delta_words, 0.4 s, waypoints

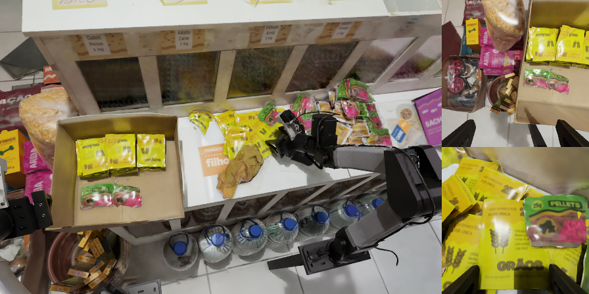R 278 776 451, -57 62 55, 69 -1 73, 75. L -333 558 133, -14 83 54, 96 -1 26, 90. Camera 815, 10 89 45, 99 -11 0

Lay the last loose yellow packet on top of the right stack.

R right 7 up 33 near 20 tipnear 1 close 5 L right 1 cw 1 open 1
